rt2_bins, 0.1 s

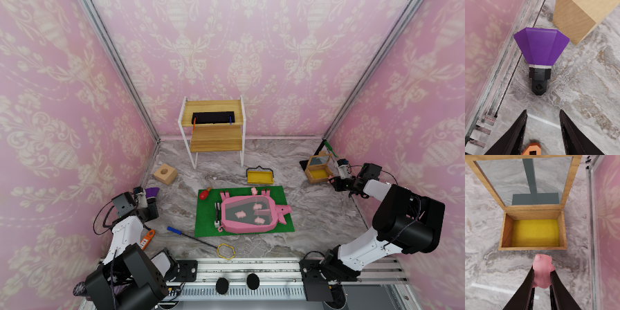R 374 -456 67, 63 11 -77, 14 -99 -2, 21. L 221 446 59, 49 17 -85, 35 -94 1, 49. Camera -51 64 797, 63 0 -77, 0 -100 0

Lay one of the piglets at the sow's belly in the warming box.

0 128 128 128 128 128 128 201 128 128 128 128 127 128 121
